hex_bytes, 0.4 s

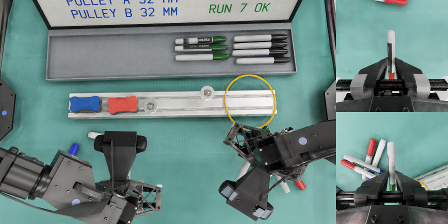R 184 612 31, 4 100 1, -86 3 51, 13. L -94 614 -54, -4 100 3, 100 5 -2, 12. Camera 681, -1 98 20, 100 1 0

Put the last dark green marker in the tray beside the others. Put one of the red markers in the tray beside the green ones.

8037FC81A800800800FFF7FB80381C8088027FFFFF
